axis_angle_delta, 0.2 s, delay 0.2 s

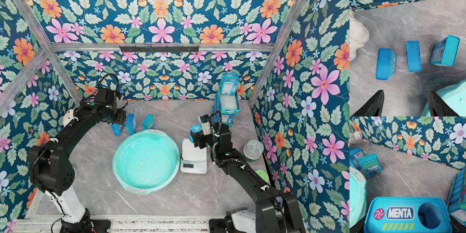R 376 -181 196, 82 39 -42, 44 -90 3, 79. L 461 213 186, 52 -9 -85, -19 -98 -1, 61. Camera -112 -61 905, 63 -1 -78, -1 -100 0

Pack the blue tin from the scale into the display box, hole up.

right position: 0.9 -2.8 6.4; rotation: 0.09 0.09 -0.99 8.6; gripper: 6.9
left position: 2.1 -5.3 -1.3; rotation: 0.16 0.43 -0.89 7.0; gripper: 6.0
